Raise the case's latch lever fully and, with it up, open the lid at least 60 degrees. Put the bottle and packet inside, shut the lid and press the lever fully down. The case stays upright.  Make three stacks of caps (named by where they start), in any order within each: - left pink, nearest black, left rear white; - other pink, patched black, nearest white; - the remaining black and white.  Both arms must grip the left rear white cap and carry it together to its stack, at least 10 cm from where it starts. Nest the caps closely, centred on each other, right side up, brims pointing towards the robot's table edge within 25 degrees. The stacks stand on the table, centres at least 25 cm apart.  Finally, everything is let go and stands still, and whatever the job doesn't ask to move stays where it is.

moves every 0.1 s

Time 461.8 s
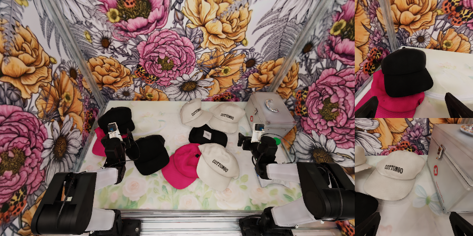C550 R595671368509535593600498491094 L423662365469523592595501531093

R502485505498501495500
R504470510496503489500
R506449517494505482500
R507438519493506478500
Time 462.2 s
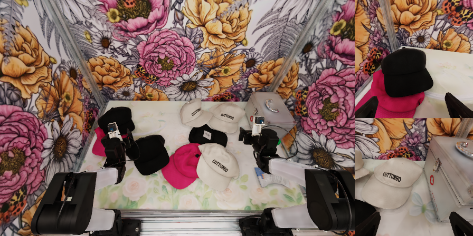C550 R595660373513534593599489490094 L423662365469523592595501531093

R509444515488507476500
R512454510484508474500
R513459507482509473500
R514457507482509473500
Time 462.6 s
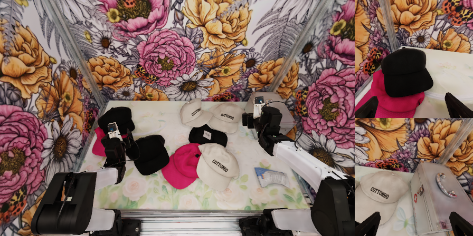C550 R597638380527536589593467485094 L423662365469523592595501531093

R514462509482509473500
R514471510482509473500
R513487509481509472500
R513494510482509472500
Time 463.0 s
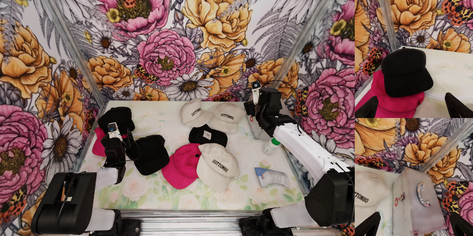C550 R600626386542538582581443485094 L423662365469523592595501531093

R513503511484509472500
R513506513486509473500
R512515514488509473500
R511520516489509473500
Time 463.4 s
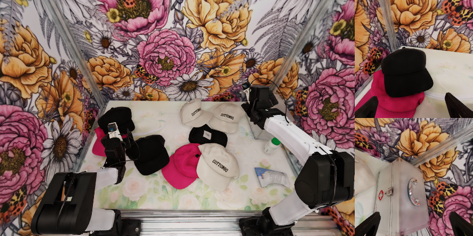C550 R603632390557538573563423491094 L423662365469523592595501531093

R510525517492508474500
R509527517494507476500
R508522513497506480500
R507524512497506481500
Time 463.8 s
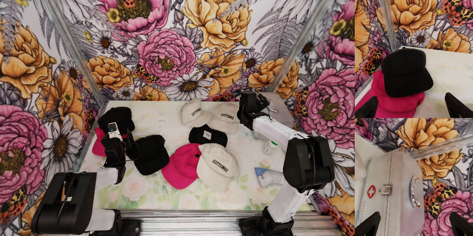C550 R605644395568531566544410498094 L423662365469523592595501531093

R506525513497506481500
R505523513498506483500
R504526512497506483500
R504523510498505484500
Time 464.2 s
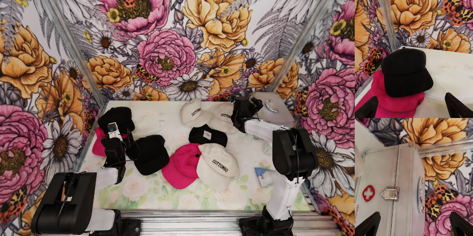C550 R607653399574524563530405501094 L423662365469523592595501531093

R503520509499505485500
R503517507499505487500
R502507504500504491500
R501504503501503492500
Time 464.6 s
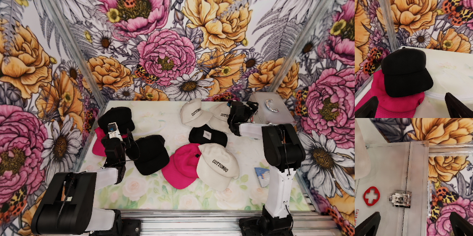C550 R608661402579517559517402505094 L423662365469523592595501531093

R500502503501503493500
R500506503501503494500
R500509503500503494500
R500506503500503495500
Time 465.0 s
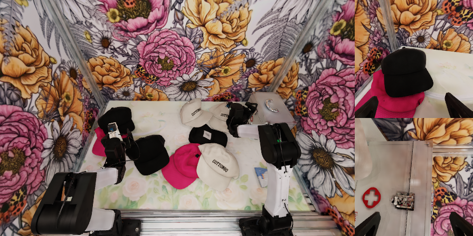C550 R609664403580513558512401507094 L423662365469523592595501531093

R499504504501502495500
R499503505501502496500
R499502505502502496500
R499500503502502497500
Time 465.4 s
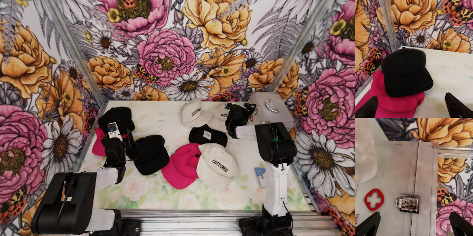C550 R609666404581511558508401508094 L423662365469523592595501531093

R499498502502502498500
R499496501
R499497501
R498497501
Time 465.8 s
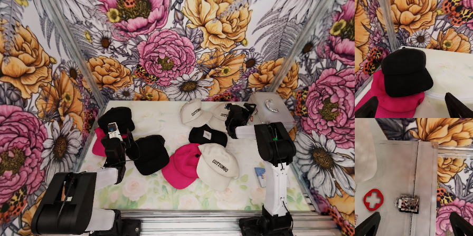C550 R609666404581510557507401508094 L423662365469523592595501531093

R498498501
R498499501
hold
hold
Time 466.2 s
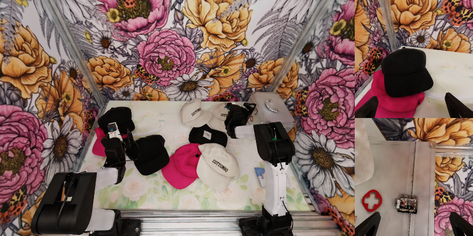C550 R609666404582509556506400506094 L423662365469523592595501531093

hold
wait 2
R506499503
R510499505500498500500
R512499506
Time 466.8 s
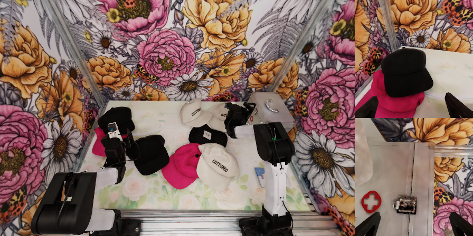C550 R609665405582508556506400506094 L423662365469523592595501531093

R514500506
R516500505
R515500505500498501500
R512500504
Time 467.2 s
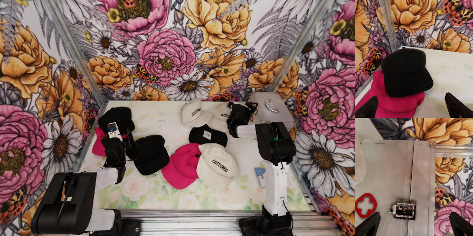C550 R612665406582508557506400506094 L423662365469523592595501531093

R511500504
R512499503
R512499502
R510499502
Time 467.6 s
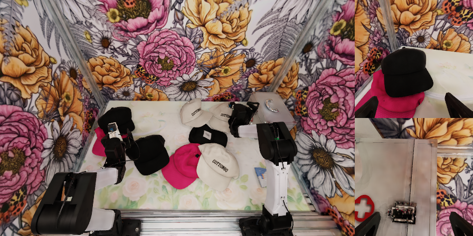C550 R614665406581509558507400506094 L423662365469523592595501531093

R507499502
R505499502
R505499501
R505499501
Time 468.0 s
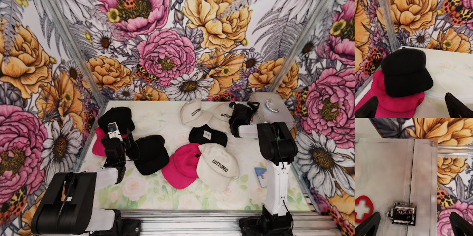C550 R615665407581509558507400506094 L423662365469523592595501531093

R505499501
R504499500
R502499500
hold
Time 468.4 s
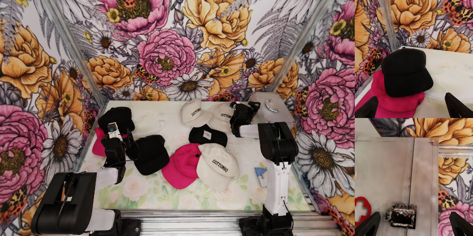C550 R616665407581509559507400506094 L423662365469523592595501531093

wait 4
R501497499
R502495499
R503493499
R503491499
R502489499
R500487499
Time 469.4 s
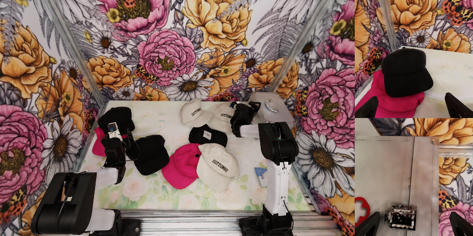C550 R616665407581509558507400506094 L423662365469523592595501531093

R499485499
R497483499
R497484499
R497485500
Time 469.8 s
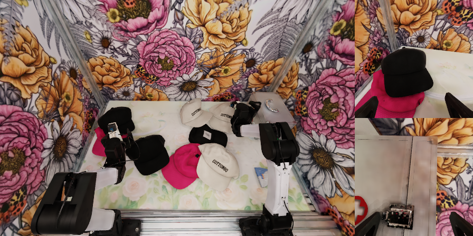C550 R616664407581510558507400507094 L423662365469523592595501531093

R498487500
R498487500
R498487500
R497487500
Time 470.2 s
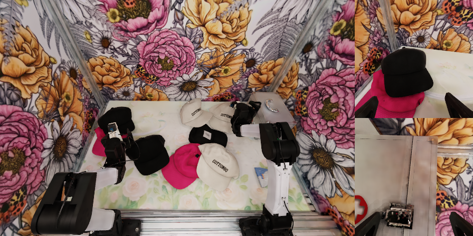C550 R616664407581510558507401507094 L423662365469523592595501531093

R498488500
R498491500
R500493500
R500493500
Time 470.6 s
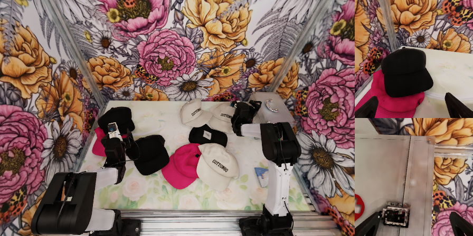C550 R616663406581510558507401508094 L423662365469523592595501531093

R500493500
R500493500503501500500
R500493500503501500500
R500494500503501500500
R500493500503501500500
R500494500
R500494500
R500494500
R500494500
R499492500
R497491500
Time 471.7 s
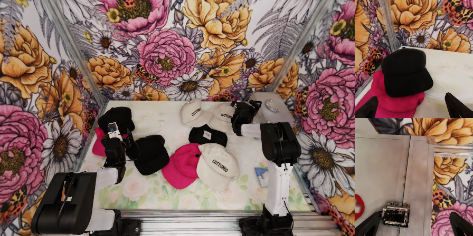C550 R616663406581510558507401508094 L423662365469523592595501531093

R495491501
R494490501
R494490501
R494491501
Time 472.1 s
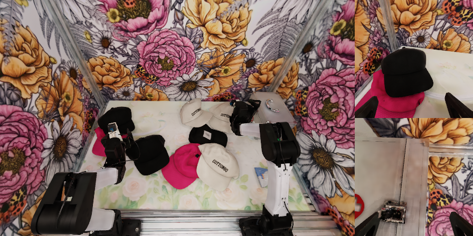C550 R614661406581509557506400506094 L423662365469523592595501531093

R497494501
R500498501
hold
R502501500
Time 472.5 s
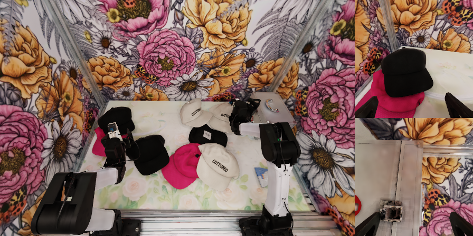C550 R613659407581508558506400505094 L423662365469523592595501531093

R502501500
R502501500
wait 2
R500500501
R500498501
R500498501
R500498501
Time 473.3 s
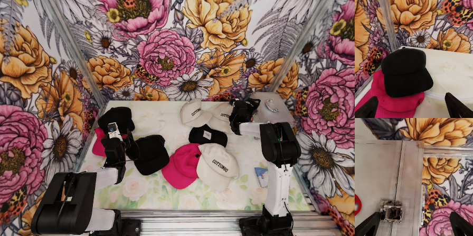C550 R613659407581509558506400507094 L423662365469523592595501531093

R500498501
hold
R501498501
R500498501
R500498501
R500498501
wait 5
R500497500
R500497500
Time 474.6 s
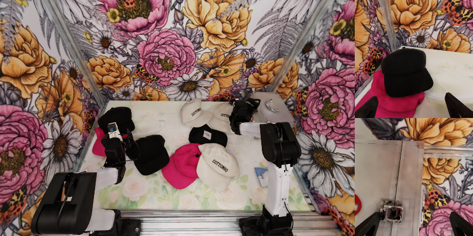C550 R613659407581509558507400507094 L423662365469523592595501531093

R500497500
R499497500
R499498501
R498498501
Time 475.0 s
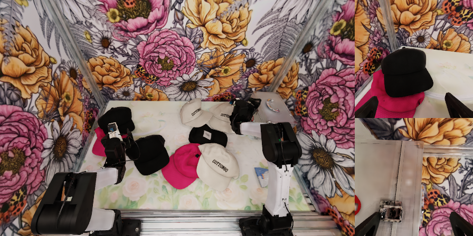C550 R614658407581509558507400506094 L423662365469523592595501531093

R498499501
R498499500
R498499500
R498499500
R498499500
hold
R499502500
R499506500
R499509500
R498512500
R498511500
R498514500
R498517500
R498518500
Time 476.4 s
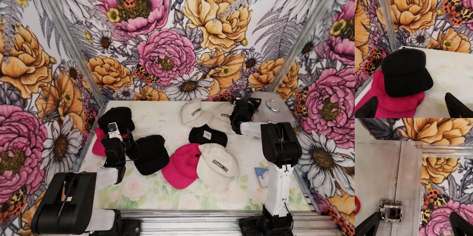C550 R614658407581509558507400505094 L423662365469523592595501531093

R498518500
R498519500
R498520500
R498520499
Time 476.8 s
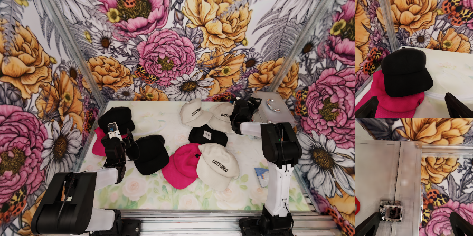C550 R614657407581508558507400504094 L423662365469523592595501531093

R498520500
R498520499
R498520499496500499500
R499519498495500499500
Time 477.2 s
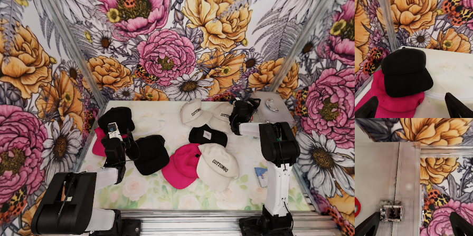C550 R613659407581507559507400502094 L423662365469523592595501531093

R501515497495500499500
R503511497495501499500
R503511497495501499500
R502511497494501499500
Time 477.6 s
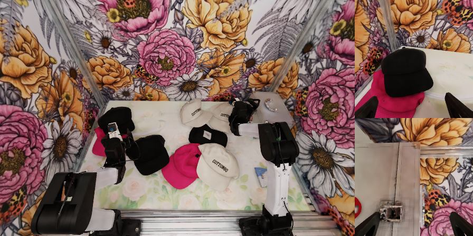C550 R613659407580506559507400501094 L423662365469523592595501531093

R502511497494501499500
R501511498495501499500
R501511498495500499500
R500510499495500499500
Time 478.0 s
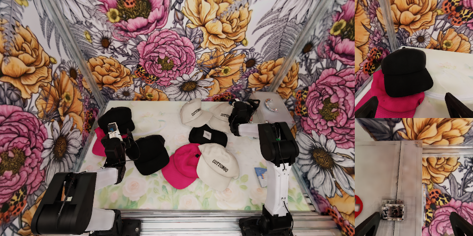C550 R613660407581507558507400502094 L423662365469523592595501531093

R500508499496500499500
R499504500
hold
hold
